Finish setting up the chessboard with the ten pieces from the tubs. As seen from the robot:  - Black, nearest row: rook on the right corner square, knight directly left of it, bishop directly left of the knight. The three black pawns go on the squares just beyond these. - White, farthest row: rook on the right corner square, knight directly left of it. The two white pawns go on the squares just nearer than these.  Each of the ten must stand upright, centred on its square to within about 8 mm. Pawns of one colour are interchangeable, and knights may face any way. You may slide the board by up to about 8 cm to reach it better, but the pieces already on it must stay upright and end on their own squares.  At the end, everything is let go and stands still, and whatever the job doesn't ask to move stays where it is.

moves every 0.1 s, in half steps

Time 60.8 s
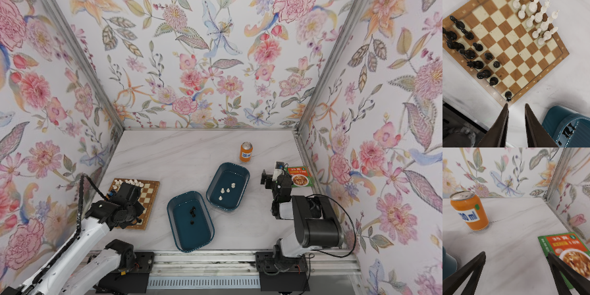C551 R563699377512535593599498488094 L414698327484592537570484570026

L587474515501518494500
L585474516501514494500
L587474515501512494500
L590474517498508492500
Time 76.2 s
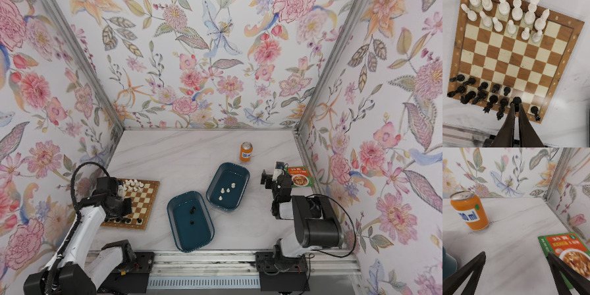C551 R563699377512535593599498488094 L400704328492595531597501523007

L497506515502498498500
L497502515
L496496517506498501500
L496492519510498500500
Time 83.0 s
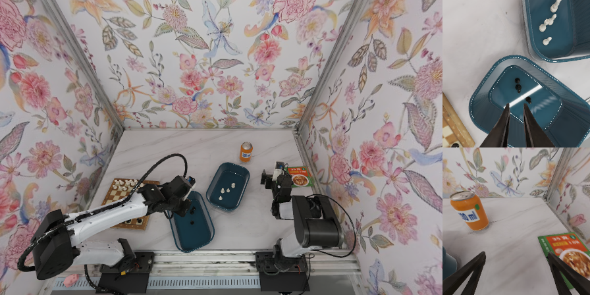C551 R563699377512535593599498488094 L466698328526591532585494448021

L535518517507502496500
L521522514508500498500
L514530509
L507536505503498503500
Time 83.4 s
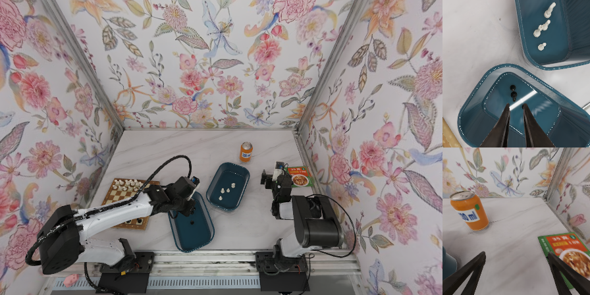C551 R563699377512535593599498488094 L470700329529589534584493446021

L502536502501498506500
L500526502
L498526500501498506500
L494528501500498508500
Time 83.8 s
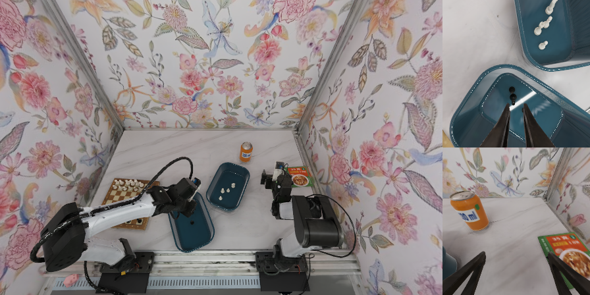C551 R563699377512535593599498488094 L471702330529590534584493446021

L492532500498498511500
L491534498496498511500
L491526498498498511500
L491520498500498508500
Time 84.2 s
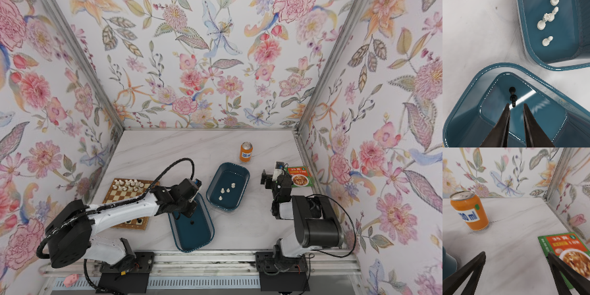C551 R563699377512535593599498488094 L471705329526591532584494446021

L494516499501498506500
L494514499501498506500
L492514500501498506500
L491514498501498506500
L491514498501498506500
L491514498501498506500
L491514498501498506500
L491514498501498506500
L493512497501498506500
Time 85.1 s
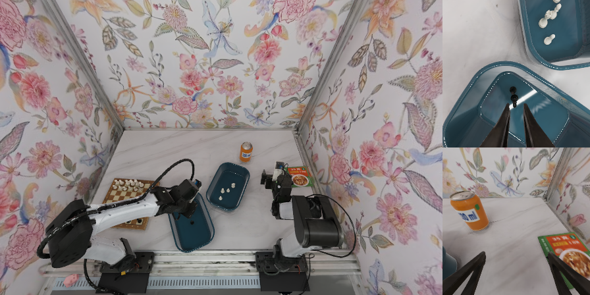C551 R563699377512535593599498488094 L470706329525591532584496446021

L496508499
L498504500
L498504500
L498504500
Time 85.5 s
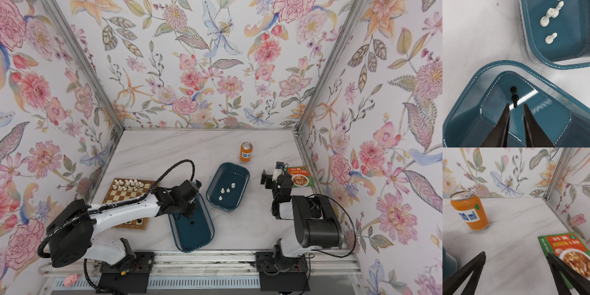C551 R563699377512535593599498488094 L470707329524591533584497446021

hold
hold
L498504500
L498504500
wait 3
L500506500498498502500
L502510500497498503500
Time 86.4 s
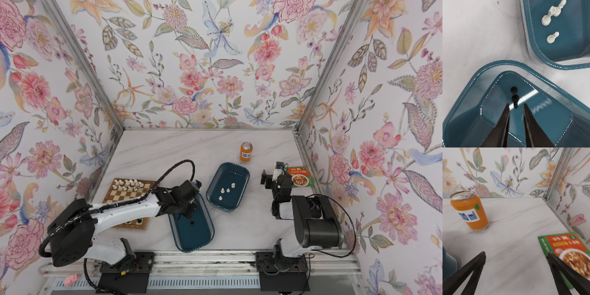C551 R563699377512535593599498488094 L470707329524591533585497447021

L500520498495500505500
L500522498494500508500
L502518498495500505500
L502514498495500505500
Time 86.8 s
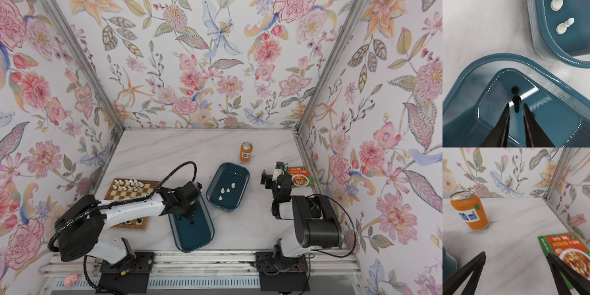C551 R563699377512535593599498488094 L469712329519594529585499447021

L502510500
L502510500497502503500
L502510498497502505500
L499514496495502505500
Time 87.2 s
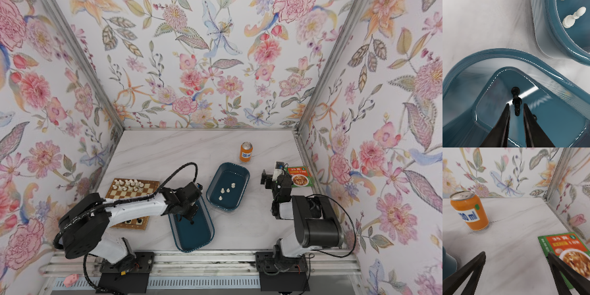C551 R563699377512535593599498488094 L469715328517595527585500447021

L500510498
L502504500
hold
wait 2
L502498500498502500495
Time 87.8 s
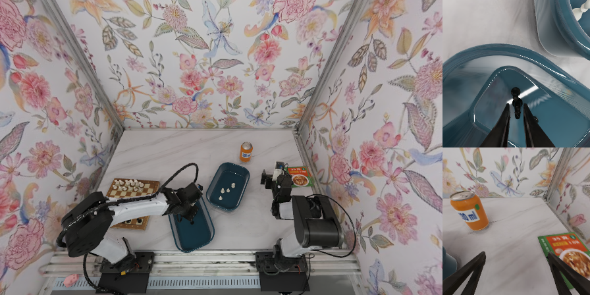C551 R563699377512535593599498488094 L468716328516595527585501447021

L502498500498502500495
L502496500498500500494
L502496500500500500494
L502496500500500500494
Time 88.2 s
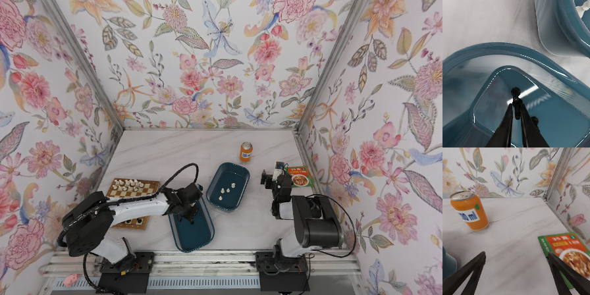C551 R563699377512535593599498488094 L468716328515595526585501447013

L502496500500500500495
L502496500500502500495
L502496500500502500495
L502496500500500500495
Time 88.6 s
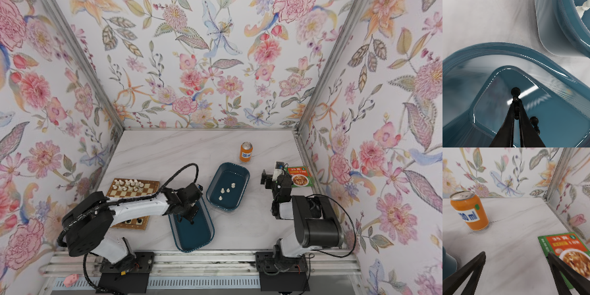C551 R563699377512535593599498488094 L468716328515595526585501447008

L502496500500500500495
L502496500500500500495
L505480503503500495507
L507466505506500490500
L510452508510500488500
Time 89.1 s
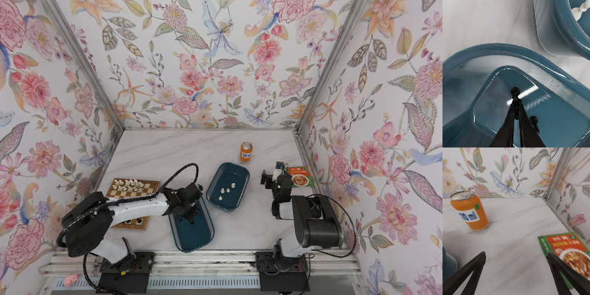C551 R563699377512535593599498488094 L469715328516595527585500447009

L512440510513500483500
L512438510513502483500
L512440510513502483500
L497436507510502490500
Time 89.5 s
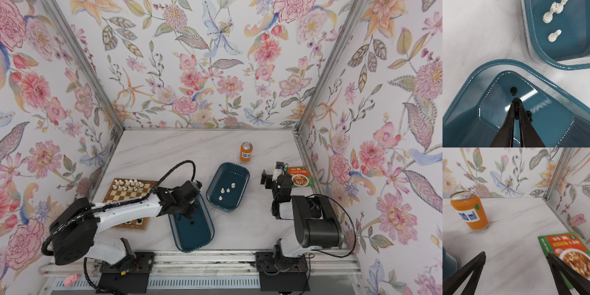C551 R563699377512535593599498488094 L470707329523592532585497447009

L485428505508502492500
L451418501509506496500
L423414497512508499500
L406428490511508502500
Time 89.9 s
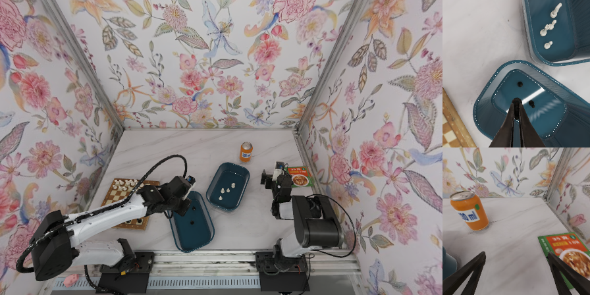C551 R563699377512535593599498488094 L464695330527588539585498447009

L406448482507510505500
L410472475502510508500
L410486473500508510500
L410486473502506508500
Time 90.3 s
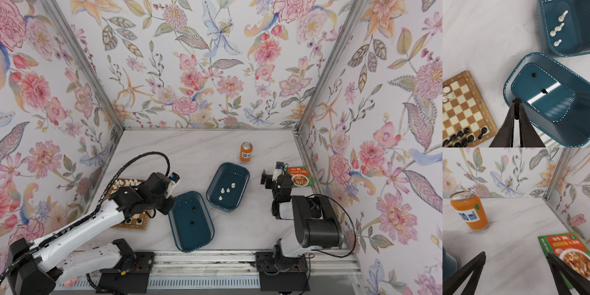C551 R563699377512535593599498488094 L449688329525586544585502447009

L414484474501504506500
L415484476503502505500
L417486476503500505500
L420490473501500506500
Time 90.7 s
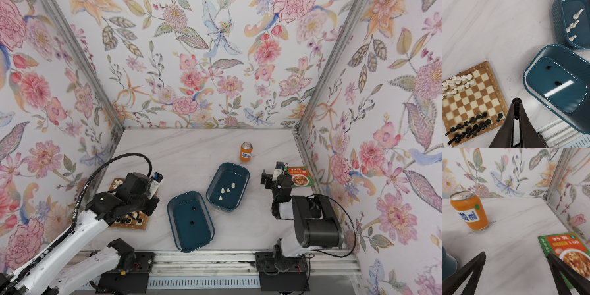C551 R563699377512535593599498488094 L435684328520585549588506452009

L420492473501494504500
L421496475501488504500
L431498476500488502500
L437508477498482500500
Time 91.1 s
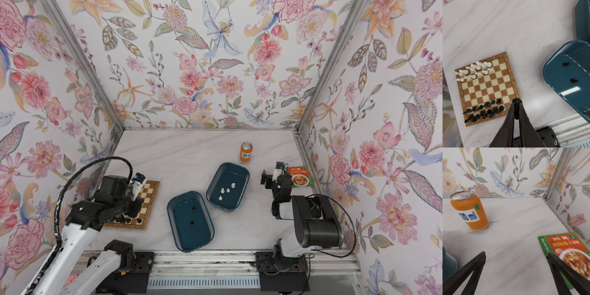C551 R563699377512535593599498488094 L421682326512584554593510465009

L440516479498476498500
L438532481500468498500
L437544483500464498500
L452562488502472498500
